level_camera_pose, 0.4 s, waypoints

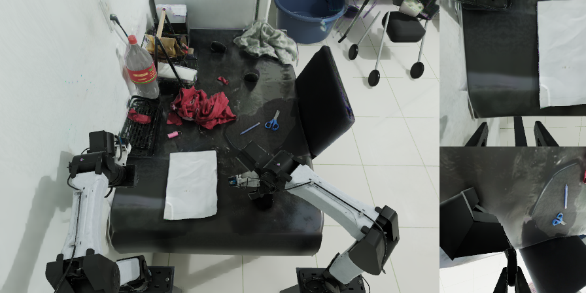R 138 773 380, 9 89 45, -16 -43 89, 9. L -306 768 365, 2 95 30, 100 -1 -2, 49. Camera 976, -1 84 54, 100 1 0
R535693345509589545484457589009 L423692341502595530600499498049

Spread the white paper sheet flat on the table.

R532701355485595528497471596000 L424692341501595531600499499050
